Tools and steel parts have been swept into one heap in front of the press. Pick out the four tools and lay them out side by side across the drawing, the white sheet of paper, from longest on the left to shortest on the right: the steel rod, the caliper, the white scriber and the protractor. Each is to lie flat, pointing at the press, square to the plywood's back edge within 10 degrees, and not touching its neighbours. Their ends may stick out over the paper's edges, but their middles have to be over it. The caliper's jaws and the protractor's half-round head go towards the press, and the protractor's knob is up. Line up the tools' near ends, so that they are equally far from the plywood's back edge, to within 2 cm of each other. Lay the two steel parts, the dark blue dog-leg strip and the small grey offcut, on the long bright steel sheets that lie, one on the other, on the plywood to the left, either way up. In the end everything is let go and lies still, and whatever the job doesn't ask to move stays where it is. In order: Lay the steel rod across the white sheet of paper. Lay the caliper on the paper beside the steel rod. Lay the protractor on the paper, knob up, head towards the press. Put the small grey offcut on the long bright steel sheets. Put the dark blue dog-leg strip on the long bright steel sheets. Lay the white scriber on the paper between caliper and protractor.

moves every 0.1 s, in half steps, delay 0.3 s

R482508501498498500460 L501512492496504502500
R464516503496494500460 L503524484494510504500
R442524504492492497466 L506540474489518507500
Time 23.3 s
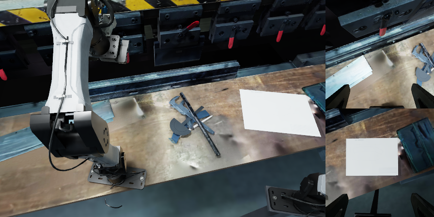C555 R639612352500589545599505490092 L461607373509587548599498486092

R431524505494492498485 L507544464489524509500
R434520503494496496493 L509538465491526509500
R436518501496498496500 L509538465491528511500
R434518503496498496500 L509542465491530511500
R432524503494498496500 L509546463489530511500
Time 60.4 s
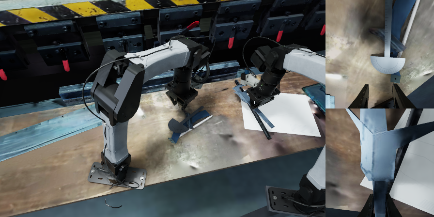C555 R600667369497600494592506539018 L518653360502600494568494427036

R598480507516514495490 L523546494494498500500
R586490508518510495490 L513548491492498499500
R562488506516506495490 L501542484492498501500
R540492505514500495490 L495534482490498503500
R523494510514498495490 L495526484490498505500
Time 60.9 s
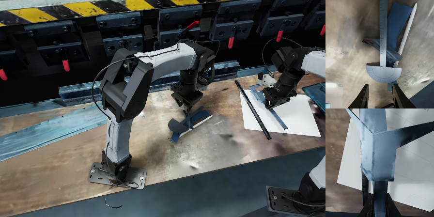C555 R615669369496600497595504530018 L522657361504600495568494427036

R519498509512498495490 L497522486492498503500
R520498507512500497490 L499522486492498503500
R519492509512500497490 L499520486492500503500
R520492507510500497490 L499520486492500503500
R517490509510500497490 L497520486492500503500
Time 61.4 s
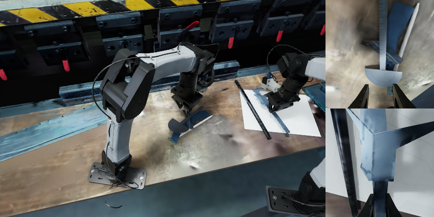C555 R618674369497600499596504529018 L522659360504600494568493427036

R515494509508500497490 L497520488492500503500
R516496507508500497490 L497520488492500503500
R515500509508500497490 L497518488492500503500
R516496507506500496490 L497518488492500503500
R516490507506500496490 L497518488492500503500
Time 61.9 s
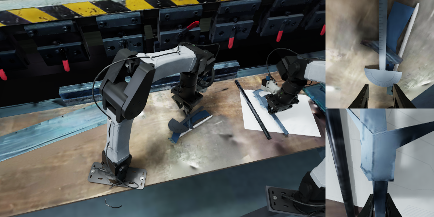C555 R618677369497600500596503529018 L522659360504600494568493427036

R516486507506500496490 L497518488492500503500
R516486507506500496490 L497518488492500503500
R516486507506500496490 L497516488492500503500
R516486507506500496490 L497512490494500502500
R516486507506500496490 L499508492
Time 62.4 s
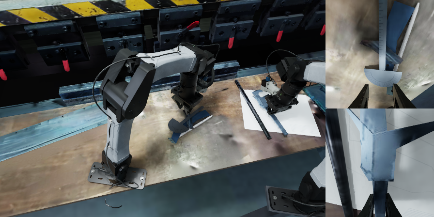C555 R618678369497600500596503529018 L522660360503600493568493427036

R514486507506500496490 L498504494
R510486507506500496490 L498504496
R506486506 L498504496
R504486504 L498504496
R502486504 L498502496
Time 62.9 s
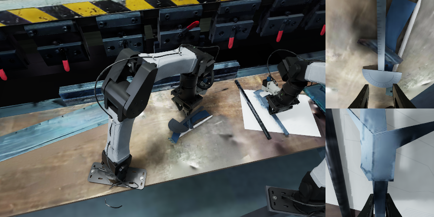C555 R620678369498600501596502529018 L522661359503600491568492428036

R502486504 L498502496
R502486504 L498502496
R502486504 L498502496
R500486504 L498502496
R500488504
R500490504
R500494502
R500494502
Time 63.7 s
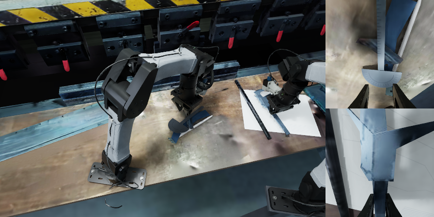C555 R620677370498600502596501529018 L522661359502600491568491428036

R500494502
R500494502
R500494502
R500494502
R500494502
R500496502
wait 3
R500504500 L502512500
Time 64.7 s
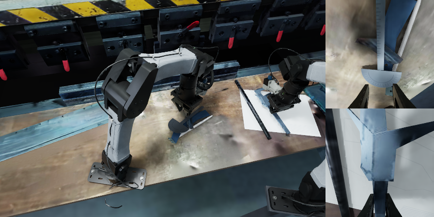C555 R620676370498600503596501529018 L522661359502600490568491428036

R500508498 L502526498
R500516496 L504546496
R500522494 L504562494498502500500
R500524494 L500564494
R501528492 L498560494
R501528490 L500544496
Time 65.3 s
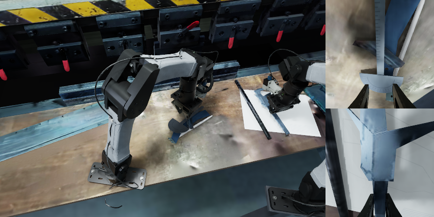C555 R620678370498600504596500529018 L522667358503600491568491427036

R501526490 L502532498
R501520492494502500490 L504518500
R500516494 L502510500
R500514494 L502506502
R498514494 L502506502
